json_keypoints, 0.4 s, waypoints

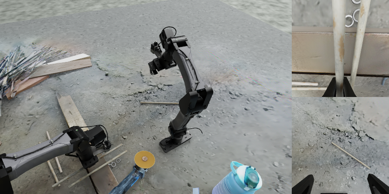R 275 -441 345, 49 1 -87, 2 -100 0, 92. L 90 61 104, 0 5 -100, -99 -10 0, 12. Camera -294 -22 902, 58 -34 -74, -51 -86 0
{"right": {"points": [216.3, -442.3, 449.7, 274.4, -385.3, 345.3, 276.4, -497.3, 345.3]}, "left": {"points": [90.3, 54.3, 223.4, 73.8, 59.2, 103.6, 105.8, 62.4, 103.6]}}

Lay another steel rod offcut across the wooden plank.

{"right": {"points": [216.2, -442.3, 449.8, 274.3, -385.2, 345.4, 276.3, -497.2, 345.4]}, "left": {"points": [83.0, 52.8, 223.0, 73.8, 55.2, 103.0, 93.7, 57.0, 103.2]}}
